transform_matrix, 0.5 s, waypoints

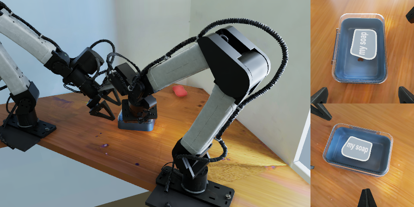R 134 -68 76, 55 35 -76, 54 -84 1, 0. L 163 52 54, 26 -64 -72, -93 -36 -1, 93. Camera -513 -475 571, 76 41 -50, 47 -88 -1
right matrix: 0.632 0.542 0.554 0.134 0.415 -0.840 0.349 -0.068 0.655 0.010 -0.756 0.076; gripper: 0.000
left matrix: 0.260 -0.931 0.256 0.163 -0.676 -0.365 -0.640 0.052 0.689 -0.006 -0.725 0.054; gripper: 0.093

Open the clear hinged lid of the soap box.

right matrix: 0.631 0.542 0.555 0.134 0.415 -0.841 0.348 -0.068 0.655 0.010 -0.755 0.076
left matrix: 0.233 -0.946 0.227 0.179 -0.681 -0.325 -0.657 0.023 0.695 -0.001 -0.719 0.047; gripper: 0.094
